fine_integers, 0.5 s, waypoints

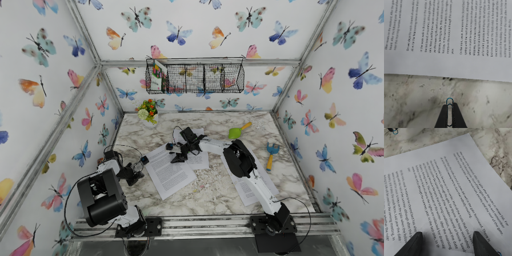R 358 177 16, -11 76 -64, 99 16 2, 60. L 237 335 40, 28 -40 -87, -81 -58 1, 7. Camera -122 73 873, 63 -2 -77, -2 -100 0
35787,17727,1624,-15295,-18243,-7479,6033,23701,33505,3981,25197,-12876,6489,657

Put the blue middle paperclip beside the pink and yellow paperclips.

35778,17516,1830,-15642,-18451,-7176,5952,23268,30091,5875,24921,-13259,6466,0
